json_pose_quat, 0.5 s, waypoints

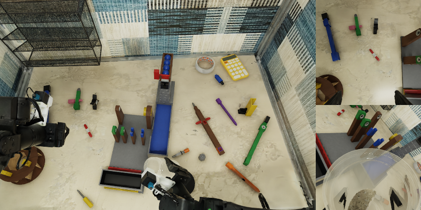R 183 -61 113, 82 38 -44, 57 -62 54, 63. L 295 271 205, 48 -7 -87, -15 -99 0, 78. Camera 19 -46 827, 49 -2 -87, -5 -100 -1
{"right": {"position": [0.183, -0.061, 0.113], "rotation": [0.056, 0.729, 0.433, 0.528], "gripper": 0.063}, "left": {"position": [0.295, 0.271, 0.205], "rotation": [0.020, 0.965, -0.070, 0.252], "gripper": 0.078}}

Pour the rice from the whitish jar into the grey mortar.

{"right": {"position": [0.189, -0.026, 0.111], "rotation": [0.147, 0.653, 0.602, 0.436], "gripper": 0.023}, "left": {"rotation": [0.017, 0.965, -0.069, 0.253]}}
